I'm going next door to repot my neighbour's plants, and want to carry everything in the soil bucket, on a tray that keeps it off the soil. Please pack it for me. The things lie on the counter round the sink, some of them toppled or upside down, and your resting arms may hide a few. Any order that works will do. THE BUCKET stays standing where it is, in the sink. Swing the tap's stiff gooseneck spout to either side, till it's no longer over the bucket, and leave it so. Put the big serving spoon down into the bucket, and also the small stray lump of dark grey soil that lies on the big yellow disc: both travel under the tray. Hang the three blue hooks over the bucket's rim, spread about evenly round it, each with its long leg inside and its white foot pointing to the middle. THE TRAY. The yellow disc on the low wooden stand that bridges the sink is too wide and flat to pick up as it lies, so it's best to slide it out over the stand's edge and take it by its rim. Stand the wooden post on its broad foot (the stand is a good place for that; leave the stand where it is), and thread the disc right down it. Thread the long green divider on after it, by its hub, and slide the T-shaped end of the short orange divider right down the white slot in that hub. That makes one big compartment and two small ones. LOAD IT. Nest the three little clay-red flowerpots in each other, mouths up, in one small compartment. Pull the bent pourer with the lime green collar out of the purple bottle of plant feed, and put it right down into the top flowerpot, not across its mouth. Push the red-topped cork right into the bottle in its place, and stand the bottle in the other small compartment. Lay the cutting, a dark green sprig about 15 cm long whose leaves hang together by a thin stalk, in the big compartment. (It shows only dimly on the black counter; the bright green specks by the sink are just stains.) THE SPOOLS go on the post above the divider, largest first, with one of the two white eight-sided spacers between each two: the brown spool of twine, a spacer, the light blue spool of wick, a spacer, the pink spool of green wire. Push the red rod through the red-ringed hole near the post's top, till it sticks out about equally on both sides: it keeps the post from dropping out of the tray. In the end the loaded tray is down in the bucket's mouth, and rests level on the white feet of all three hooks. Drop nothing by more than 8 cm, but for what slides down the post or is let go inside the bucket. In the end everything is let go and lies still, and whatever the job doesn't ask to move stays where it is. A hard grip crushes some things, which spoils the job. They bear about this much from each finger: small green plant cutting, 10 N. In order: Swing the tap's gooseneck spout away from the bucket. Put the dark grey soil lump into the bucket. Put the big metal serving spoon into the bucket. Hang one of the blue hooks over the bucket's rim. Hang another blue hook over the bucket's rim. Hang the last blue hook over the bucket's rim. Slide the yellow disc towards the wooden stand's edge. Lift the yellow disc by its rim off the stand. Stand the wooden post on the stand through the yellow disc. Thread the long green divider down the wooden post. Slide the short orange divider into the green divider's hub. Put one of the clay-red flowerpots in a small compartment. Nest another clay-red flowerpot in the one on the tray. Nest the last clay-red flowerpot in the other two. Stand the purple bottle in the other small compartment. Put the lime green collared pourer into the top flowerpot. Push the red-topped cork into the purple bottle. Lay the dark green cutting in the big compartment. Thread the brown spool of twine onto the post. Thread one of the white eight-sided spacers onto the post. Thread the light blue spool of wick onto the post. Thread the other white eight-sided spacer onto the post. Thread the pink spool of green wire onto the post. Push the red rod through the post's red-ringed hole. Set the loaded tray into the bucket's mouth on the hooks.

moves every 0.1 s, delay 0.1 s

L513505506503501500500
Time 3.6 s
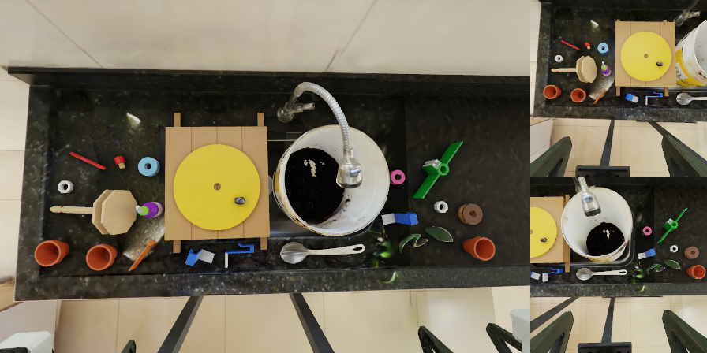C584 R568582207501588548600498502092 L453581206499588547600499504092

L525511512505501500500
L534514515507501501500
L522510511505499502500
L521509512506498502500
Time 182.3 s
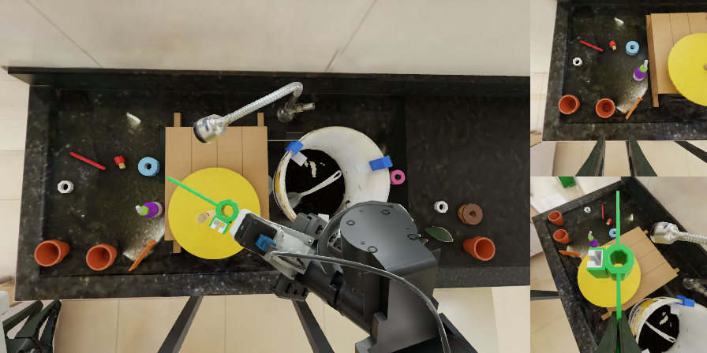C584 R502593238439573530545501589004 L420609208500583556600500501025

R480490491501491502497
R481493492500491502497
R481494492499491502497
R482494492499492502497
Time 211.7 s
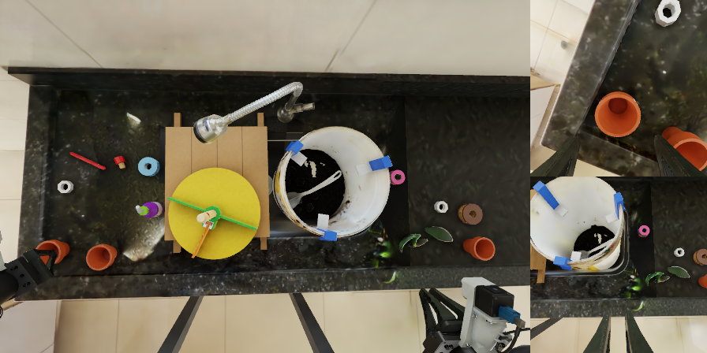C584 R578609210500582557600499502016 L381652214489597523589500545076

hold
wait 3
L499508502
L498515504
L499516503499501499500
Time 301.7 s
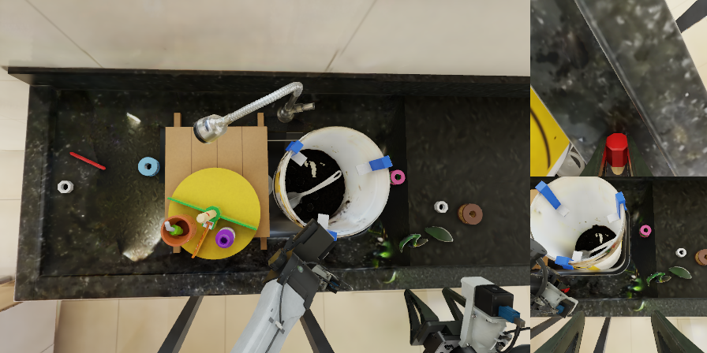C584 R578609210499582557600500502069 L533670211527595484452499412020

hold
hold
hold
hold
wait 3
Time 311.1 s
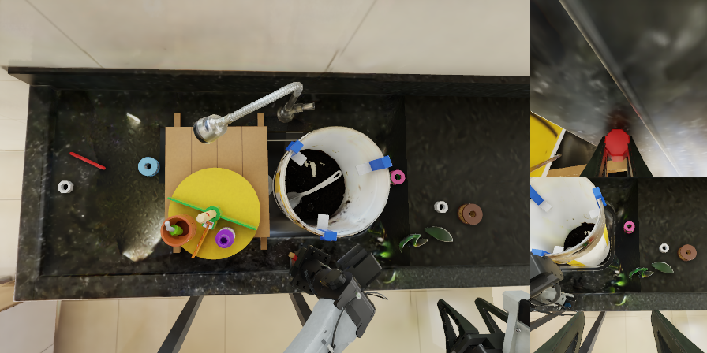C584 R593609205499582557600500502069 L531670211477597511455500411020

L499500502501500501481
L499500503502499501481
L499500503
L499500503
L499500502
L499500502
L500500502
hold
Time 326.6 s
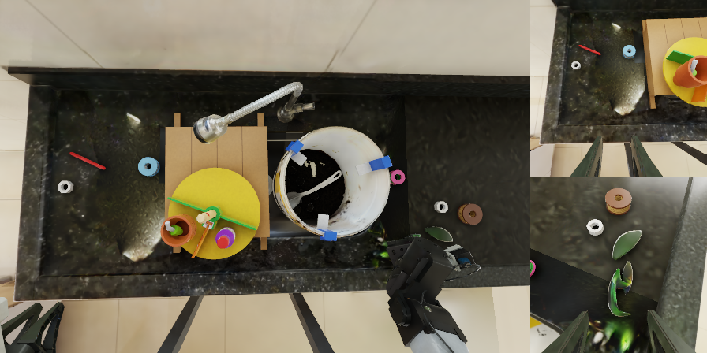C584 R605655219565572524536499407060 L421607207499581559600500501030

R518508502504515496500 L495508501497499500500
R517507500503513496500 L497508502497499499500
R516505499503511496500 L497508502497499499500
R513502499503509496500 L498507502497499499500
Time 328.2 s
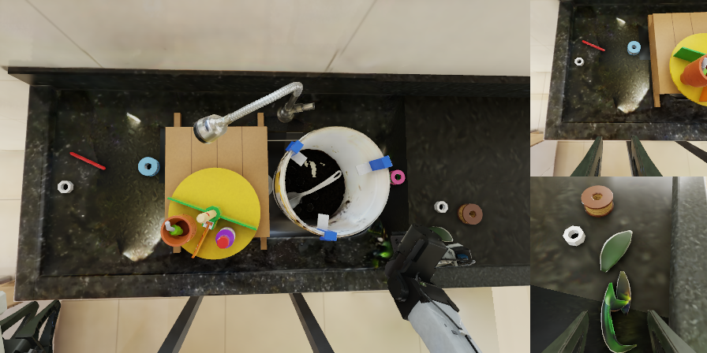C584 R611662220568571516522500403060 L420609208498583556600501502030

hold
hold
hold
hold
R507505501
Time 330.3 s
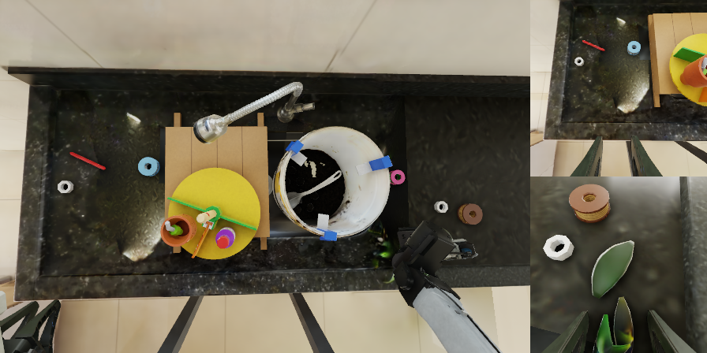C584 R620669222569571515522500402060 L420609208498583556600500502030

hold
hold
R500500500499500500495
R500500499499500500495
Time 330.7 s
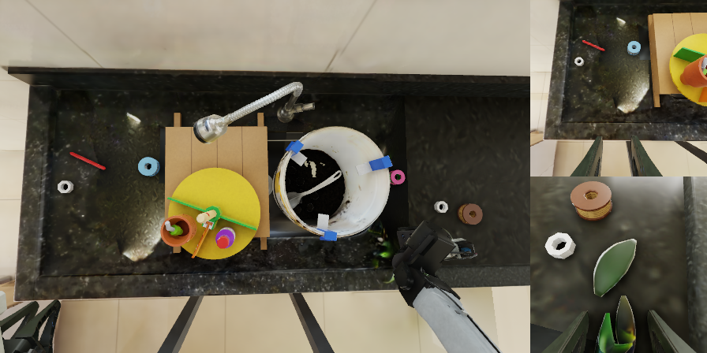C584 R620670222569571516522500402058 L420609208498583556600500502030

R500500499499501500495
R500501499499501500495
R500501499499500499495
R500500499500500499495
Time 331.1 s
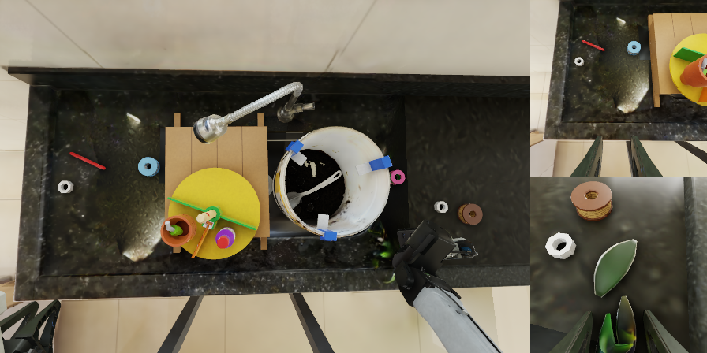C584 R620670222569571516522500402051 L420609208498583556600500502030

R500500499500501499495
R500500499500501499495
R500500498500501499495
R501500498500501500495
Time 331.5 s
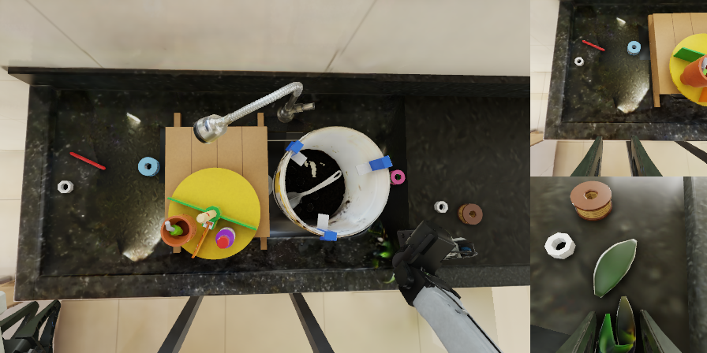C584 R620670222569571515522500402043 L420609208498583556600500502030

R501500498500500500495
R500500499500500500495
R499500499500500500495
hold
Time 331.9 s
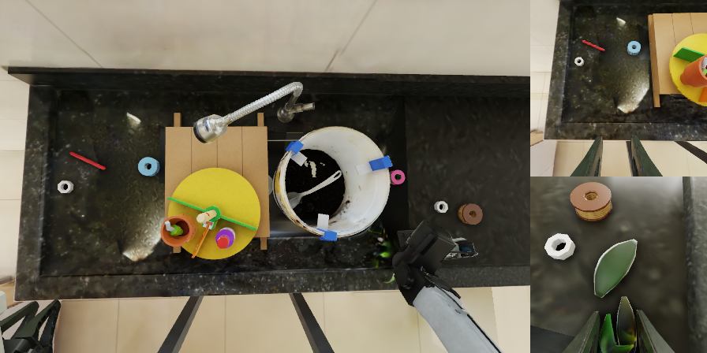C584 R620670222569571515522500402036 L420609208498583556600500502030

hold
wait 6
R494482504501498500500
R490462510503496500500
R479457509503489501500
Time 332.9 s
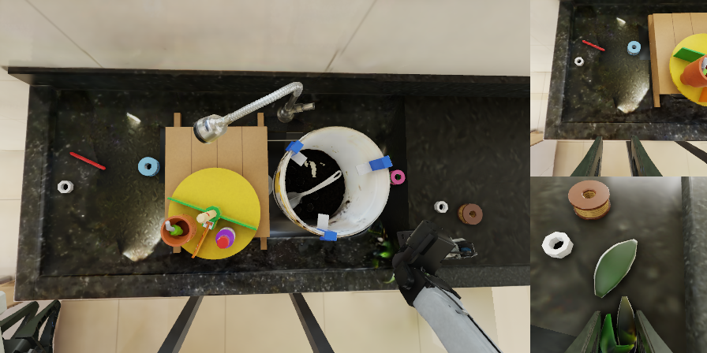C584 R619668221568572513522497403036 L420609208498583556600500502030

R468458510504483501500
R470476505500484502500
R467482505498480503500
R464479508498477502500
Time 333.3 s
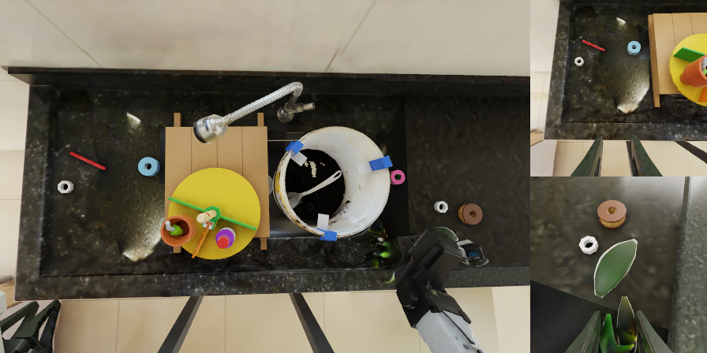C584 R611657222566571524535500406036 L420609208498583556600500502030

R457472511499472501500
R455469514500470501500
R454471512499470501500
R454472512499470501500
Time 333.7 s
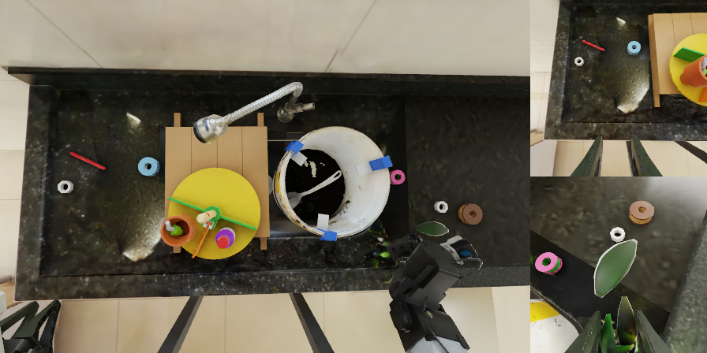C584 R599648225557571540557500418036 L420609208498583556600500502030

R454466516501469501500
R454460520503469500500
R453460519503469500500
R451462517502468500500
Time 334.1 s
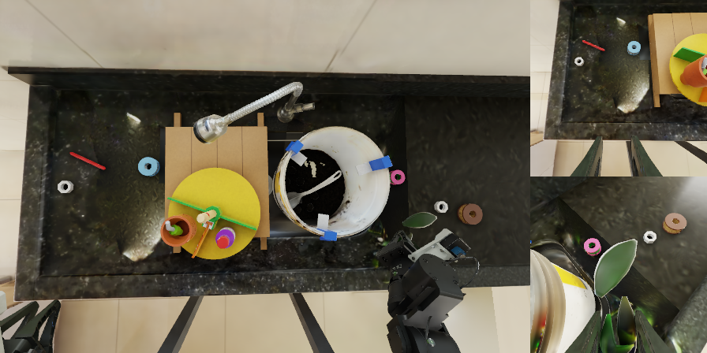C584 R587639228544571555578500437036 L420609208498583556600500502030

R451461519502468501500
R451457522504468501500
R450458523505469501500
R449461520505469501500
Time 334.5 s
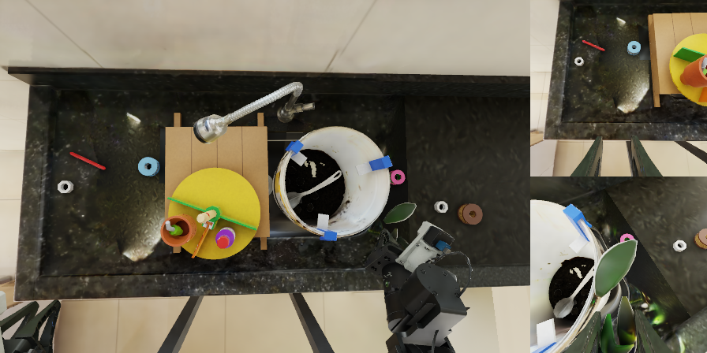C584 R574632232527573563592500461036 L420609208498583556600500502030

R461469516505476501500
R460470514505476501500
R456469513504474501500
R462471512505478501500
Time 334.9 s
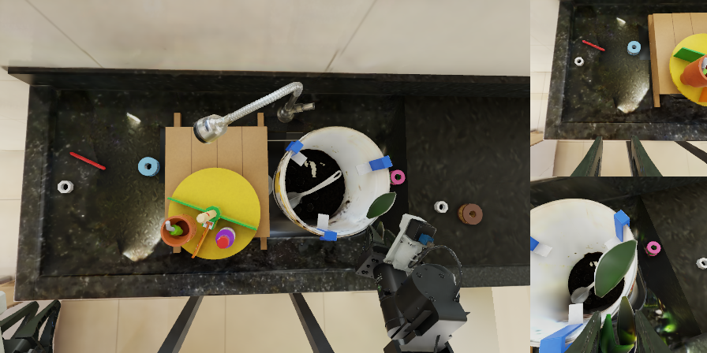C584 R564628234513574566598499482036 L420609208498583556600500502030

R459474513505477502500
R454480511504475502500
R460481511504479502500
R457485510503478502500
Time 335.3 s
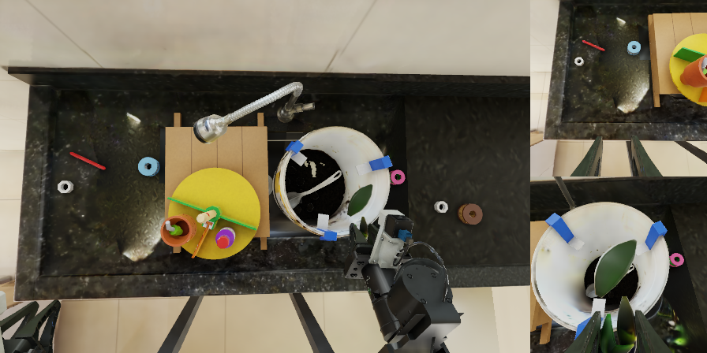C584 R554625237500572569600500501036 L420609208498583556600500502030

R453487510502476502500
R459488509502479502500
R457487509503477502500
R453487510503475502500
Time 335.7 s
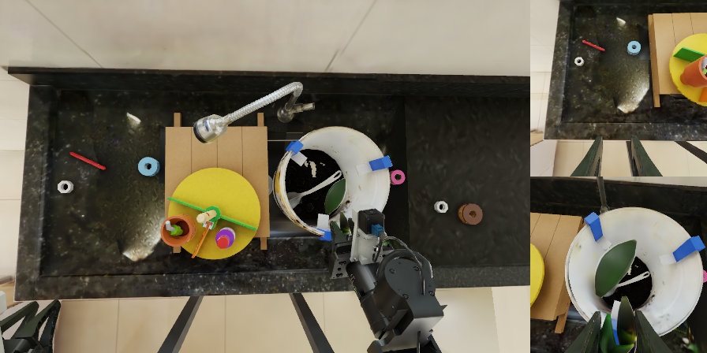C584 R544625239488572568598500518036 L420609208498583556600500502030

R458487509502478502500
R455487508502477502500
R452487509503475503500
R457487508503478503500
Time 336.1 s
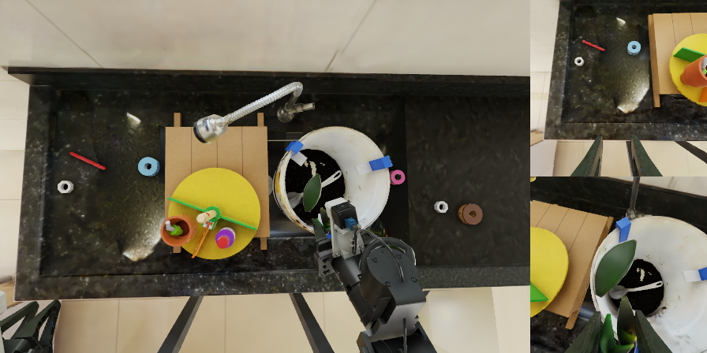C584 R533624241475573564593500537036 L420609208498583556600500502030

R455488507503477503500
R451487507503475503500
R458487506503478503500
R456488505502477503500
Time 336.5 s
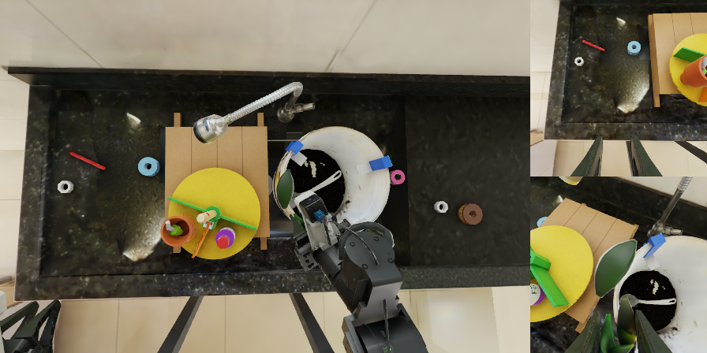C584 R522624244463572558584500554036 L420609208498583556600500502030

R452487506502475503500
R457487506503478503500
R455487504503476504500
R452487504503475504500
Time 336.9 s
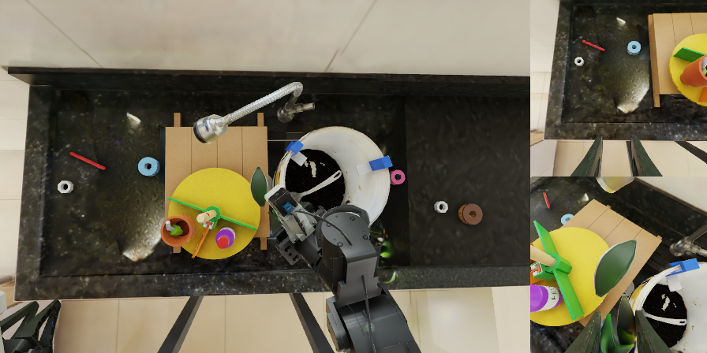C584 R512624246453573550573501568036 L420609208498583556600500502030

R457487504503478504500
R455487503503477504500
R453486505502475504500
R459486505503478504500
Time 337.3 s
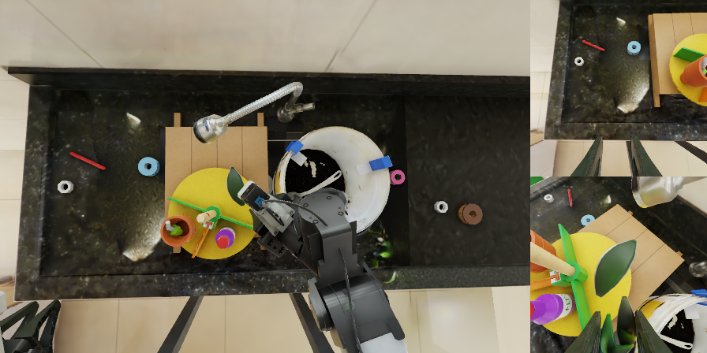C584 R501624249445574539559501581036 L420609208498583556600500502030

R459488505503477505500
R459489507503475505500
R460495509504473505500
R463502506504471506500
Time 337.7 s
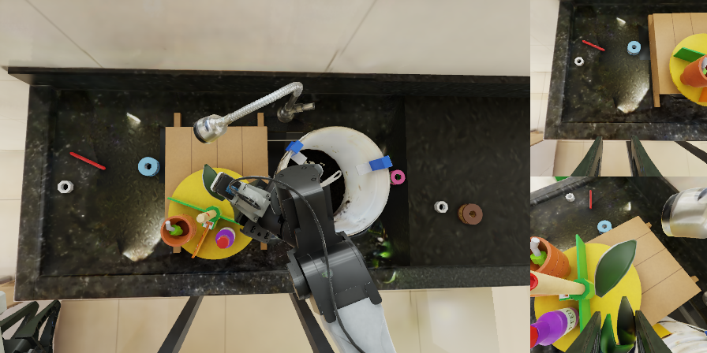C584 R492624253438574528543502590036 L420609208498583556600500502030

R473509501503477505500
R480511498504483505500
R486509495503487504500
R487507494502490504500
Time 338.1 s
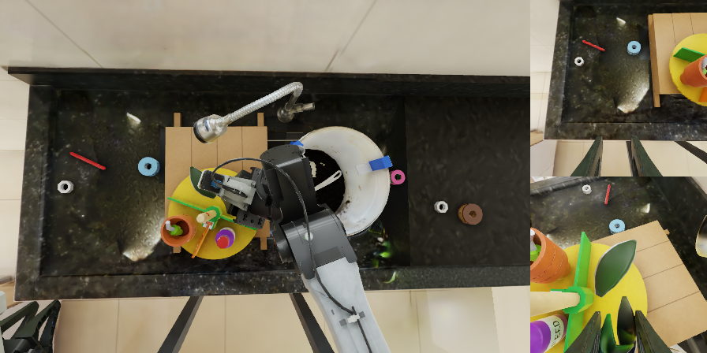C584 R488630254435574519529500596036 L420609208498583556600500502030

R488509494500491504500
R489511493499493504500
R490511492498493504500
R490511491498494503500
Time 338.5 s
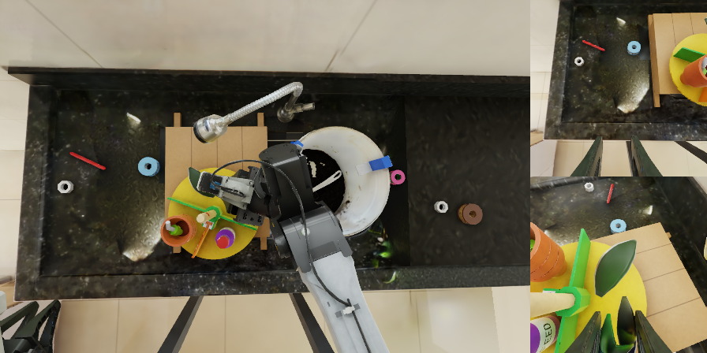C584 R488633255434573519526498597036 L420609208498583556600500502030

R490511491498494503500
R490511493498494504500
R490510495499495504500
R490508494498495504500
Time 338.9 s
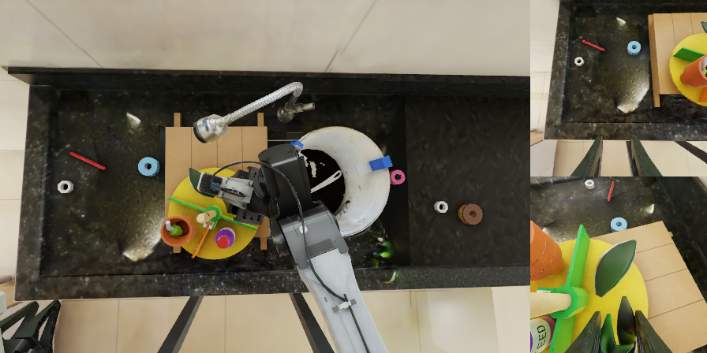C584 R487635255434573519524497597036 L420609208498583556600500502030

R491506492497495504500
R491504492497495504500
R491503492498495504500
R491503492498495504500
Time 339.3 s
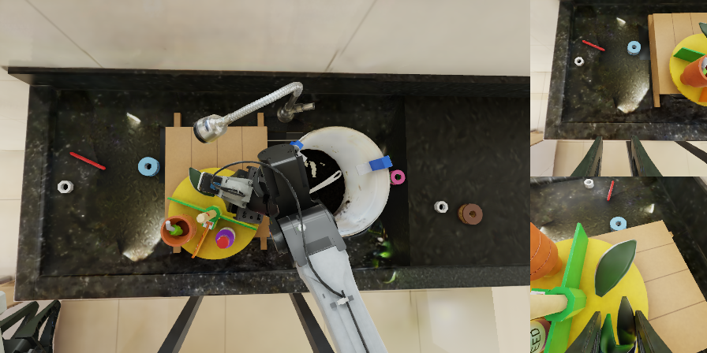C584 R487635255434573519524497597036 L420609208498583556600500502030

R491503492498495503500
R492503493498496503500
R494502495498497502500
R497499497
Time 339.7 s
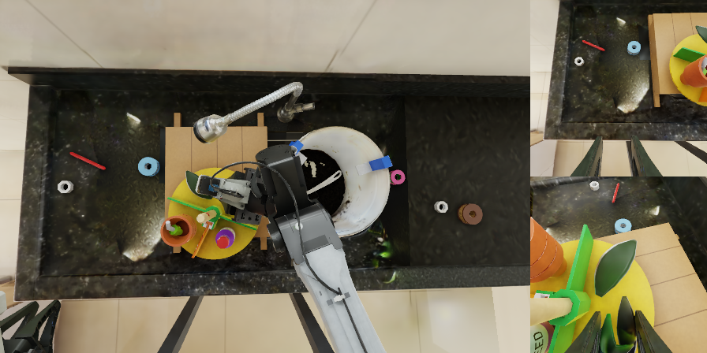C584 R485636254432571515521499598036 L420609208498583556600500502030

hold
hold
R500498501
R500498501
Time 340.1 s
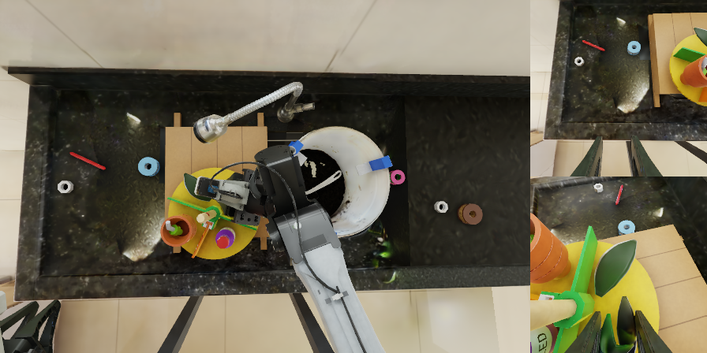C584 R485637253431571514520500598036 L420609208498583556600500502030

R500498502
R500498502
R500498502
R500498502
R500498502
R500498502
R500498502
R500498502
hold
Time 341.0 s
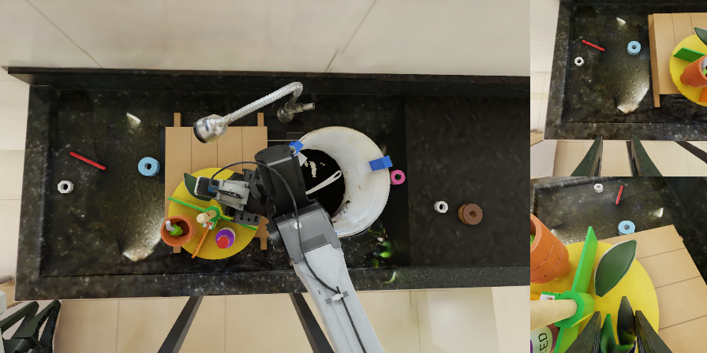C584 R485636253431571514520500598036 L420609208498583556600500502030

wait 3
R500505500
R499510500
R499513499
R500516497
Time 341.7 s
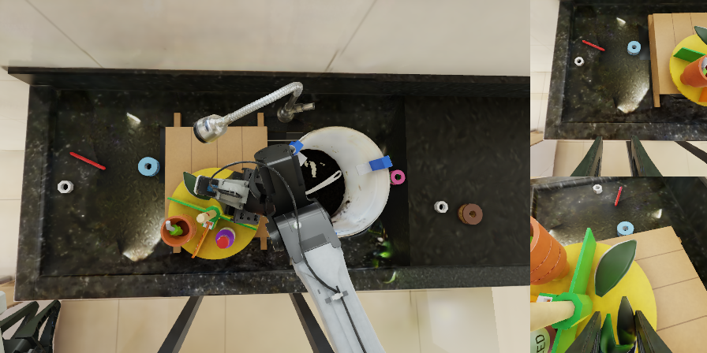C584 R484636254431570515520498598036 L420609208498583556600500502030

R501517495
R501520493497500499500
R501521493497499499500
R501522492497499499500
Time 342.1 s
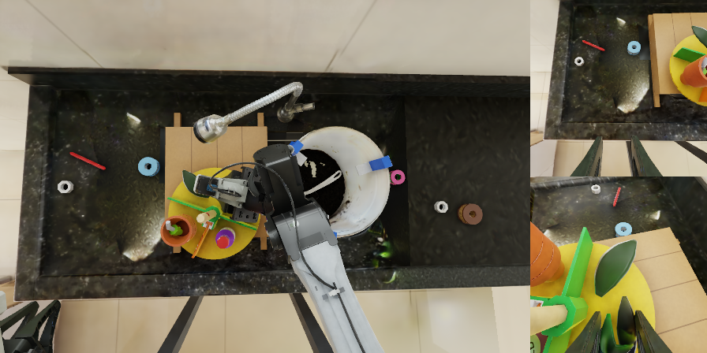C584 R484638255430570516520498598036 L420609208498583556600500502030

R501518492497499499500
R502515492497499499500
R502511493
R502511493
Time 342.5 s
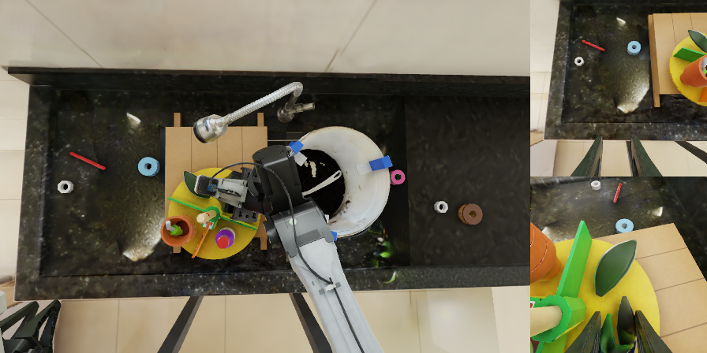C584 R484640255430570515520498598036 L420609208498583556600500502030

R502511493
R502511493
R501509494
R500505496
R499502498
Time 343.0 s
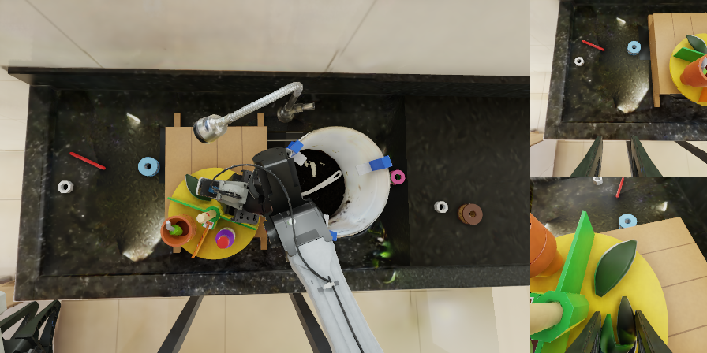C584 R484643253431571514519500598036 L420609208498583556600500502030

hold
hold
hold
R500499500500500500512
R500499500500500500512
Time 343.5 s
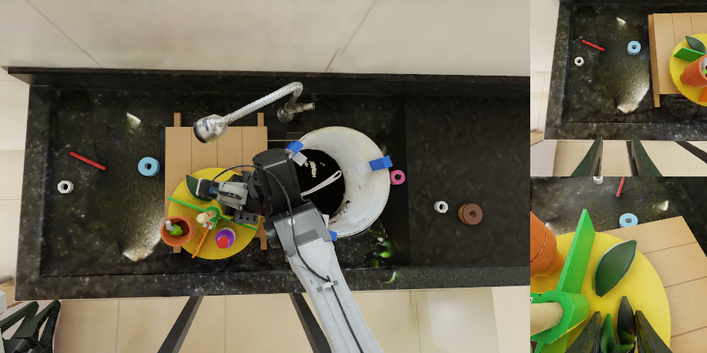C584 R484643253431571513519500598041 L420609208498583556600500502030

R500499500500500500506
hold
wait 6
R515481501501502501500
R530463502502503501500
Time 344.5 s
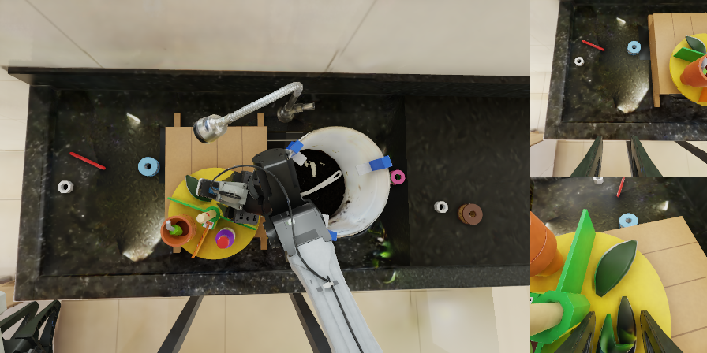C584 R484643252431571513519501598047 L420609208498583556600500502030

R531439503505503502500
R526415509510502504500
R513425511512501504500
R518441512512505504500
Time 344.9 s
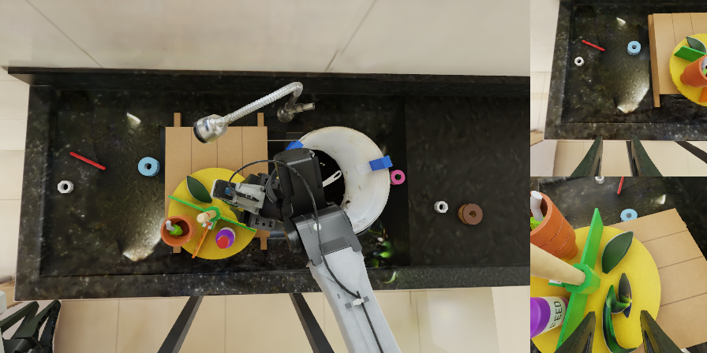C584 R493630252432572514522502598047 L420609208498583556600500502030

R532460506507511502500
R539469502504514501500
R547476501504517501528
R548482499504519502528
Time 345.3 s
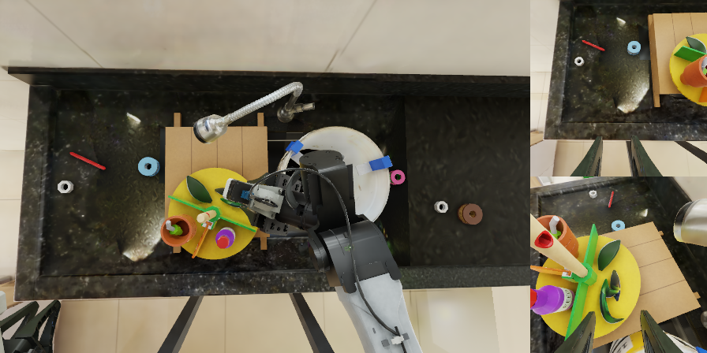C584 R501623252432569523530497595062 L420609208498583556600500502030

R550487495503519502513
R537488497502515501500
R537488498502515501500
R541489498503517502500
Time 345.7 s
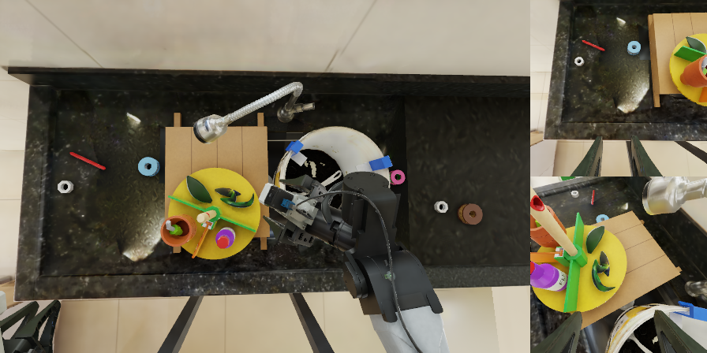C584 R513623250435567534543496590074 L420609208498583556600500502030

R548489496503518502500
R539488499503515502500
R538488499503515502500
R541490498503516502500
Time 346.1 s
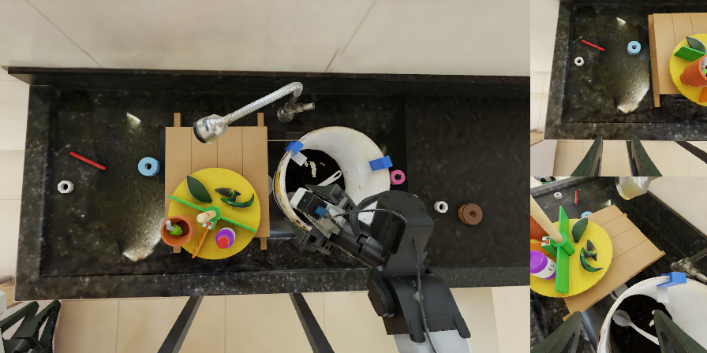C584 R525623248438565544555496583074 L420609208498583556600500502030

R547490495503518502500
R538488498503515501500
R537488497503515502500
R541488496504516503500
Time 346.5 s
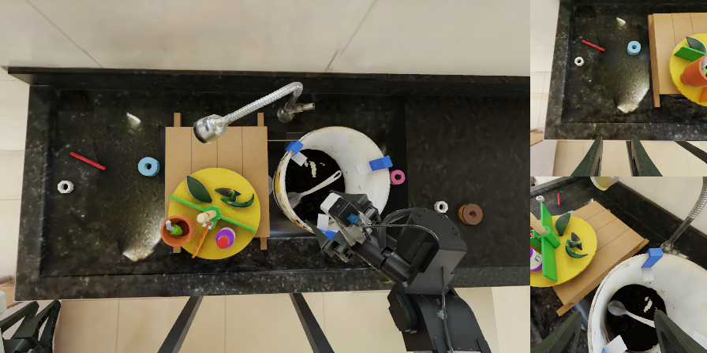C584 R536623246444563553566496575074 L420609208498583556600500502030

R546489494504517504500
R549489494504518504500
R547489494504517504500
R546490493503517504500
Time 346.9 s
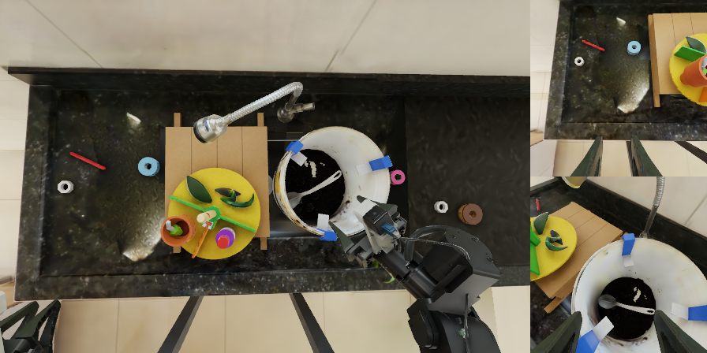C584 R551623244452560564578496562074 L420609208498583556600500502030

R533489495503513504500
R533489495503513503500
R537489494504514503500
R546489493504517504500
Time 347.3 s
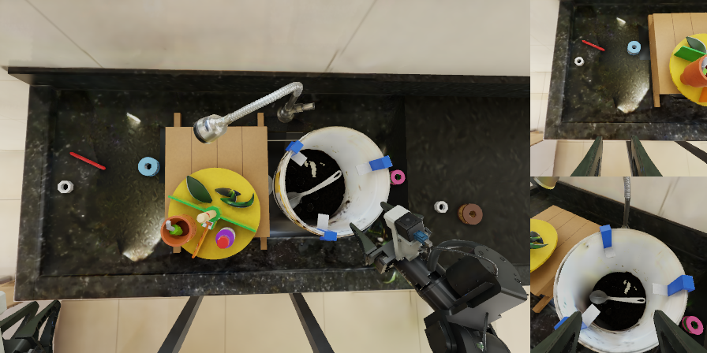C584 R562623242460557571586497551074 L420609208498583556600500502030

R534489495503513503500
R533492495502512503500
R537495495503513503500
R545498494503516504500
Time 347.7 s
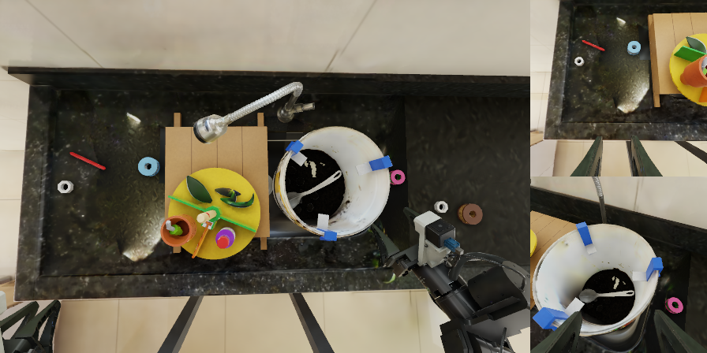C584 R574623241468555577592498539074 L420609208498583556600500502030

R535498495501513504500
R534497497501511503500
R539496498503511502500
R547495500504512501500
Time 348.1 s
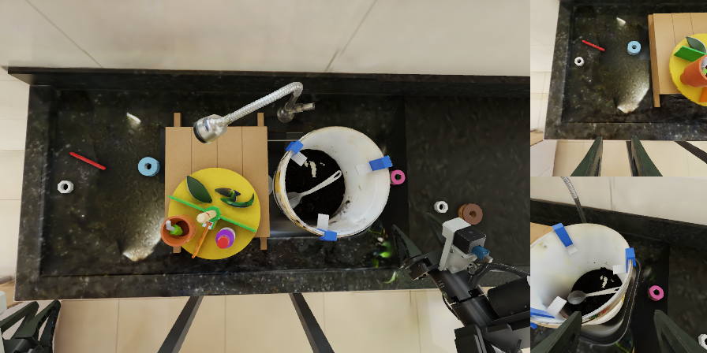C584 R585623239477553582596499528074 L420609208498583556600500502030

R538495500503510502500
R537498499503507501500
R541499499504506499500
R547501498504505498500
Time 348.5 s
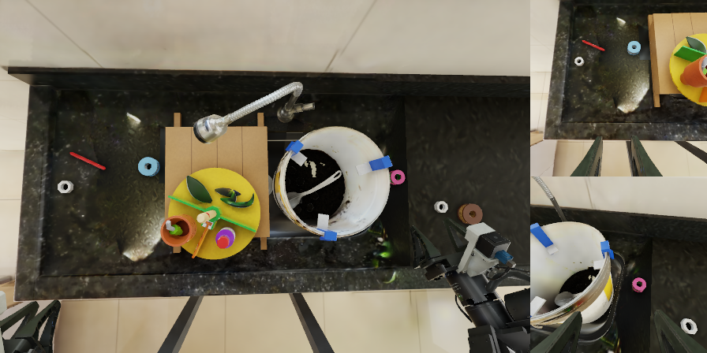C584 R596627237483552584598502519074 L420609208498583556600500502030

R536496500504503497500
R535496501505501496500
R538499501505501496500
R545505498504501496500
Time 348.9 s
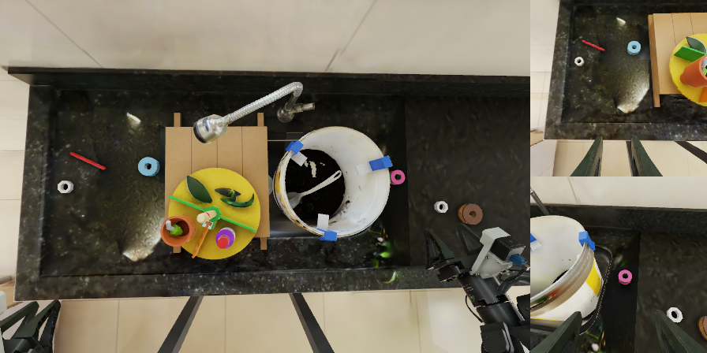C584 R607631235485551584599502516074 L420609208498583556600500502030

R535502499504501496500
R534502499504500496500
R537504499503499497500
R543509497502499497500
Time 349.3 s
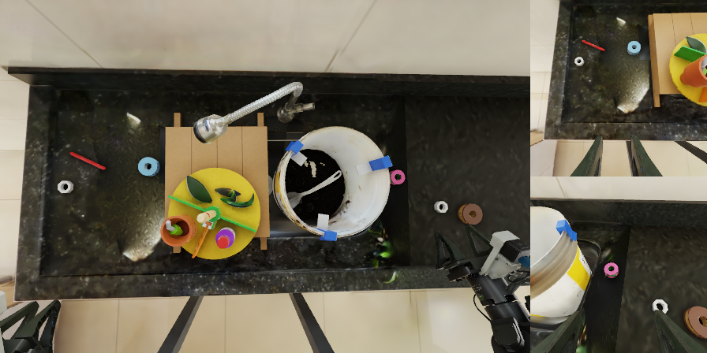C584 R617637233485551585599503515074 L420609208498583556600500502030

R534505497502500497500
R533504498503499496500
R537505498503499496500
R545510497503500496500
